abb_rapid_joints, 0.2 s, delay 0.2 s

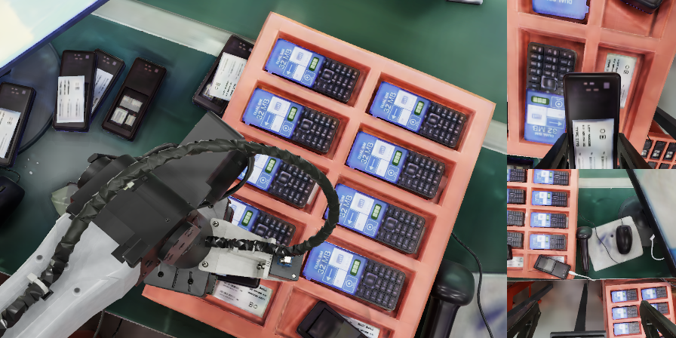R joints -13 77 98 -83 -5 -11, 277 -248 322, 48 -2 -88, -2 -100 1, 93. L joints -19 108 87 -65 11 64, 338 49 116, 1 -20 -98, -99 -11 1, 46. Camera 282 -24 815, 23 8 -97, 34 -94 0
T_ROB_R: MoveAbsJ [-12.9,76.9,98.2,-83.2,-5.0,-10.8], vmax, fine, tool0;
T_ROB_R: g_MoveTo 93.2;
T_ROB_L: MoveAbsJ [-19.0,107.7,87.0,-65.0,10.7,64.1], vmax, fine, tool0;
T_ROB_L: g_MoveTo 46.0;

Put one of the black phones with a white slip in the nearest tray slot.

T_ROB_L: MoveAbsJ [-20.4,105.8,85.8,-66.0,13.7,70.1], vmax, fine, tool0;
T_ROB_L: g_MoveTo 35.7;
